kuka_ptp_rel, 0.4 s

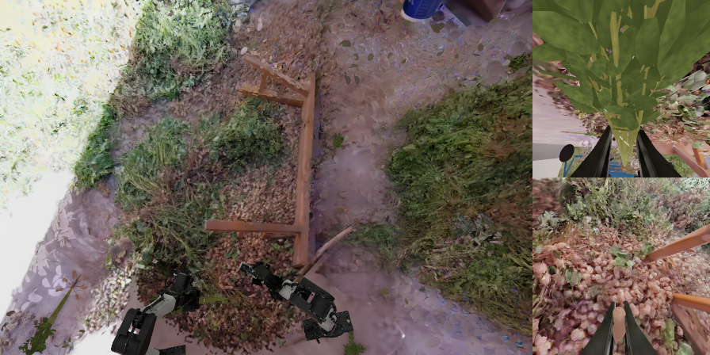R joints 45 110 36 35 3 -18, 306 -68 129, 58 51 -63, 78 -56 27, 11. L joints -26 104 37 -16 24 -108, 205 186 78, -8 -41 -91, 99 -16 -2, 31. Camera 70 -101 1520, 44 -8 -89, -18 -98 0

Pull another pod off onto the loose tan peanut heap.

R: PTP_REL {A1 -3.88, A2 11.81, A3 0.91, A4 14.50, A5 5.76, A6 10.96}
R: GRIP(8.1)
L: GRIP(0.2)
